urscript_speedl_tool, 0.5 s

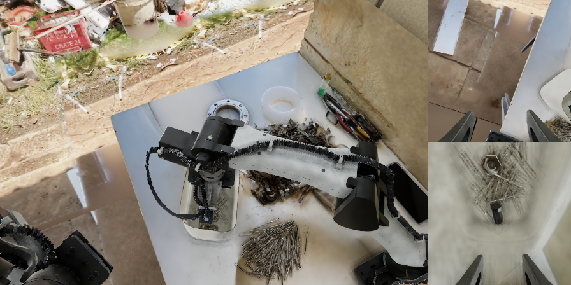R -4 613 263, 1 98 22, -99 -2 11, 43. L -205 404 33, -34 89 32, 68 0 73, 59. Camera 713, 0 86 51, 100 0 0

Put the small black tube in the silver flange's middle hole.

speedl(in_tool([0.020, -0.010, 0.077, 0.07, 0.01, -0.04]), a=5) # right
rq_move(139) # right
speedl(in_tool([0.000, 0.000, 0.000, 0.00, 0.00, 0.00]), a=5) # left
rq_move(92) # left
